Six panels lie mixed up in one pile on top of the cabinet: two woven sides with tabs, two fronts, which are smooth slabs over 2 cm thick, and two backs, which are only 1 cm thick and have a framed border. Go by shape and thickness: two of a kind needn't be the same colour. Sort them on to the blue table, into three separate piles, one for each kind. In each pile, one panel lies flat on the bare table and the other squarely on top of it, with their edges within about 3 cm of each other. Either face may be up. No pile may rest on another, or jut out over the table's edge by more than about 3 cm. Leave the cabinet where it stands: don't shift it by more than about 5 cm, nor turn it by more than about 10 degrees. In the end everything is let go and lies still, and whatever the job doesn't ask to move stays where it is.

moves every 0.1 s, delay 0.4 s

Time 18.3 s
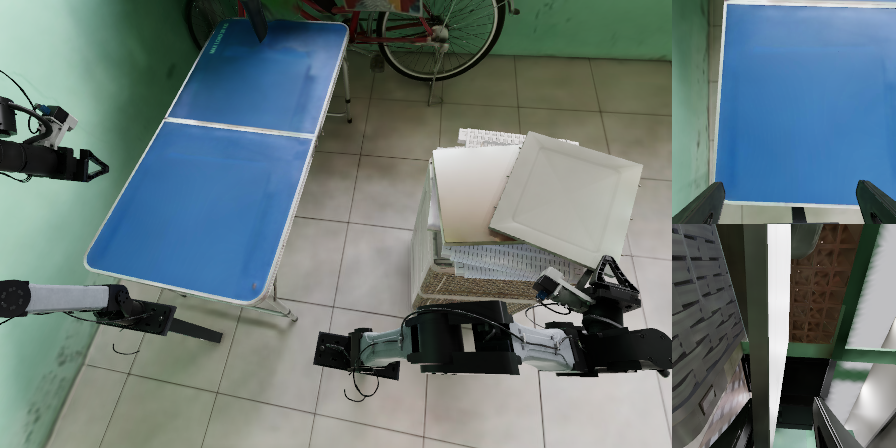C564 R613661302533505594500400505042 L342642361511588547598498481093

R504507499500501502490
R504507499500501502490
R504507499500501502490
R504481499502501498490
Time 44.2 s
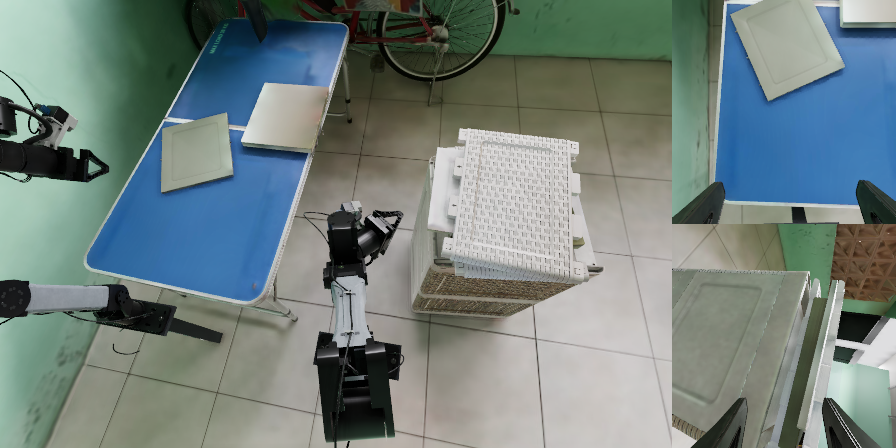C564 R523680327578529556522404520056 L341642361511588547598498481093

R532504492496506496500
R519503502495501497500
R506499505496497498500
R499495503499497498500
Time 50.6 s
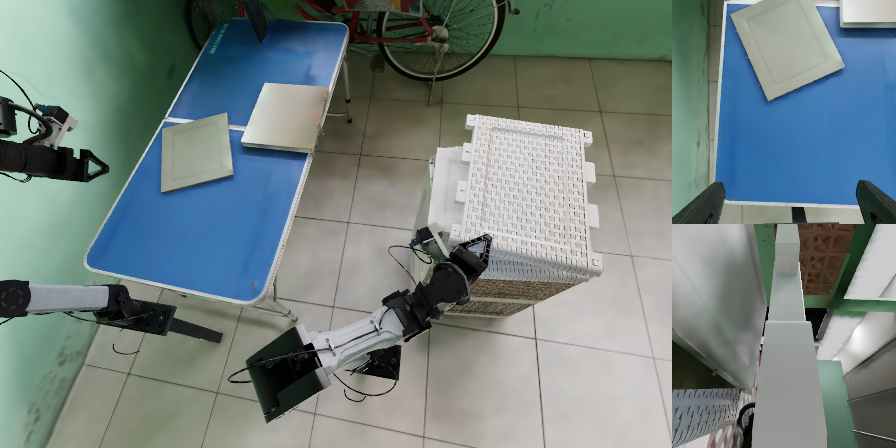C564 R561660314571503571502400503017 L341642361511588547598498481093

R498497502
R498497501
R498497501
R498497502
R498497502
R498497502
R498497501
R491494517503492499490
R483491532503486499490
R468491551503477499490
R456488562504471499490
R446483565505466498490
R441481564505465497490
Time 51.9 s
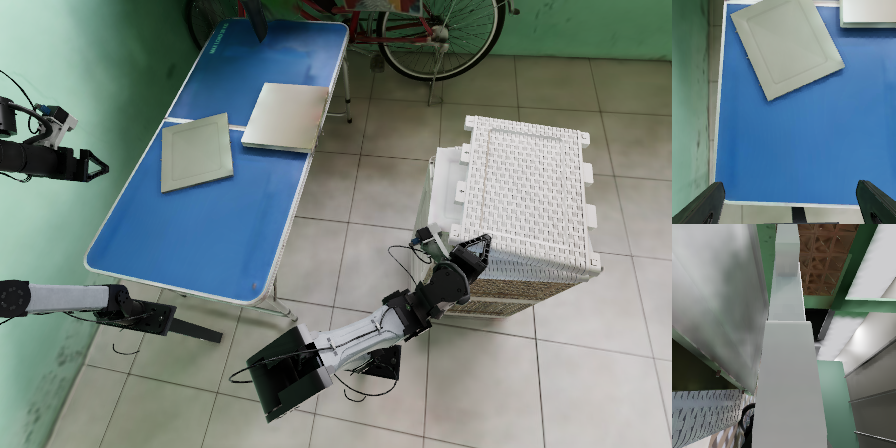C564 R559662319566505575503400504017 L341642361511588547598498481093

R435483560505465497490
R430487556504465498490
R426492549503466498490
R424494543503466498490
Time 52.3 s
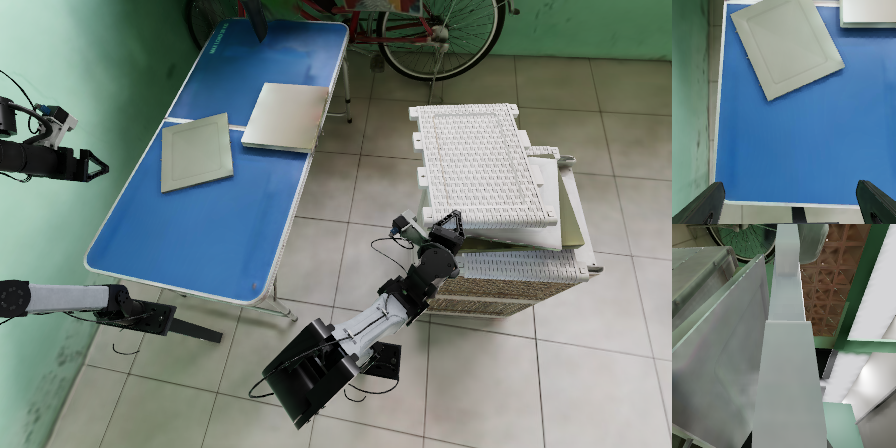C564 R545664336542506591503400505017 L341642361511588547598498481093

R421496537503467498490
R419498532503467498490
R417500525503467498490
R417502520502467498490
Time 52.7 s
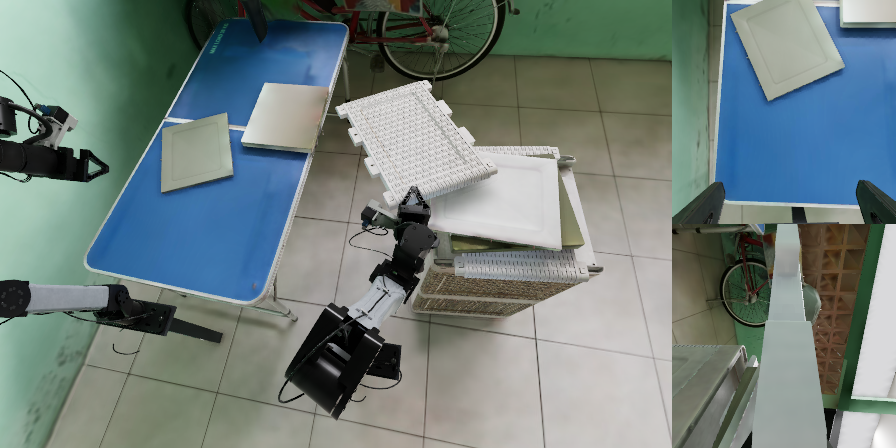C564 R522667353507507600502400507017 L341642361511588547598498481093

R416503513502468498490
R415503508503468498490
R414503501503468498490
R414505496503468499490
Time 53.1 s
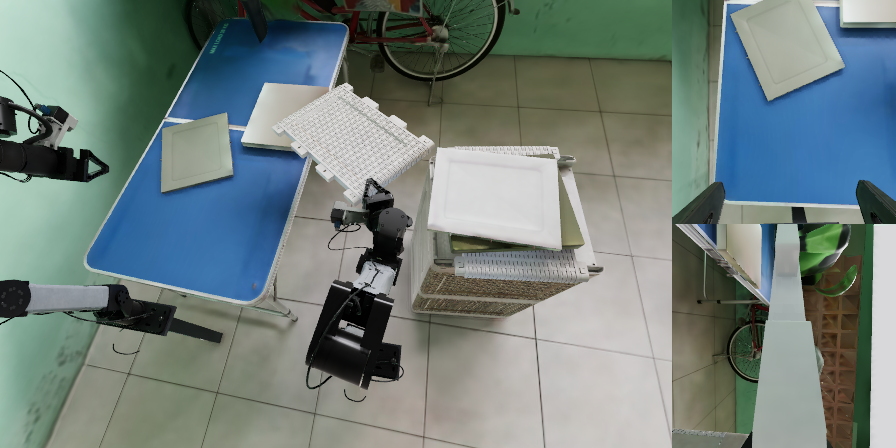C564 R493673362469510595499401511017 L341642361511588547598498481093

R415505489503468499490
R416506484503467499490
R417506477503467499490
R418506472503467499490
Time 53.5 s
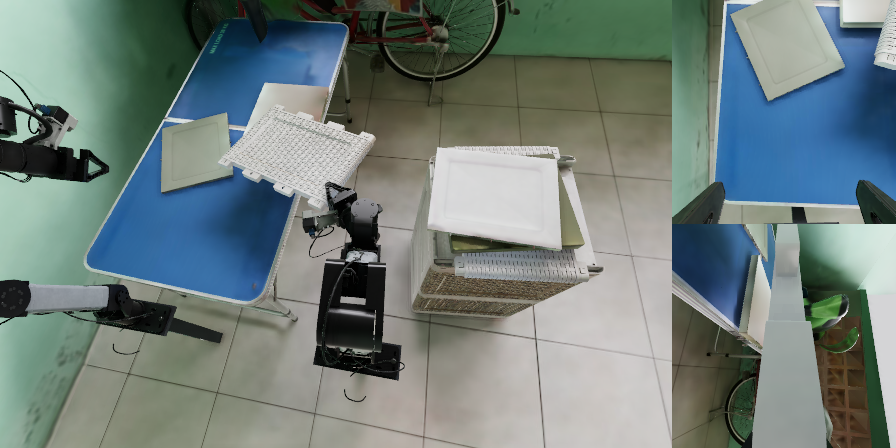C564 R466679362441513579494401512017 L341642361511588547598498481093

R423506467503469499490
R428507465504470500490
R445510471504476500490
R460514477503481501490
